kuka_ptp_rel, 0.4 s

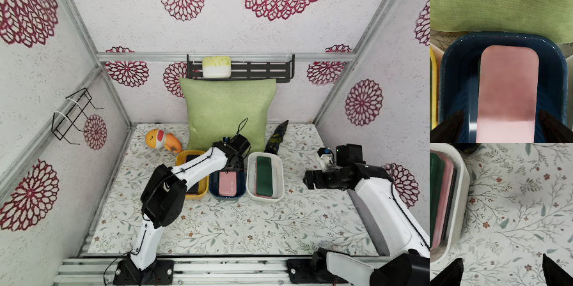R joints -12 71 58 -54 -6 -11, 281 -346 152, 41 1 -91, 1 -100 -1, 85. L joints -43 122 104 -50 -15 -41, 390 0 88, 41 -3 -91, -2 -100 3, 86. Camera -57 58 793, 64 0 -77, -1 -100 0

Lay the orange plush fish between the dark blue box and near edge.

R: GRIP(85.9)
L: PTP_REL {A1 13.80, A2 -4.71, A3 -8.87, A4 10.84, A5 -1.26, A6 -11.73}
L: GRIP(86.2)
